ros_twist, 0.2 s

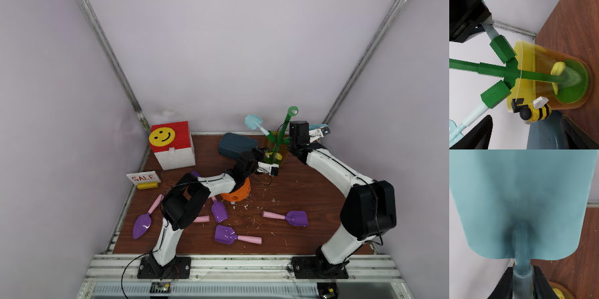R 506 -319 239, 73 -55 -41, -67 -42 -62, 19. L 438 -130 163, 69 -69 -22, -34 -3 -94, 79. Camera -49 63 800, 64 1 -77, 0 -100 -1

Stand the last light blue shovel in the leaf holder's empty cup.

right_twist: {linear: {x: 0.004, y: 0.025, z: -0.018}, angular: {x: -0.07, y: 0.01, z: -0.02}}
right_gripper: {position: 0.000}
left_twist: {linear: {x: 0.000, y: 0.000, z: 0.000}, angular: {x: 0.00, y: 0.00, z: 0.00}}
left_gripper: {position: 0.080}
